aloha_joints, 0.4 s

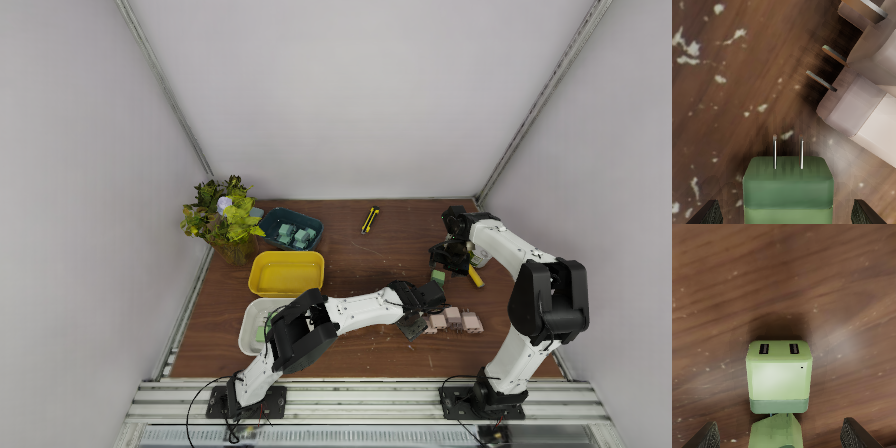R joints 3 108 83 -64 1 25, 351 -283 67, 0 0 -100, -37 -93 0, 65. L joints -67 126 98 -46 -3 -10, 201 -141 29, 15 -24 -96, -83 -56 1, 66. Camera -49 58 799, 64 2 -77, 0 -100 -2
[-1.177, 2.193, 1.710, -0.796, -0.052, -0.178, 0.71, 0.054, 1.882, 1.456, -1.121, 0.009, 0.431, 0.71]

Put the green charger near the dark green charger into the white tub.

[-1.182, 2.233, 1.707, -0.760, -0.067, -0.170, 0.21, 0.054, 1.882, 1.456, -1.121, 0.009, 0.431, 0.71]
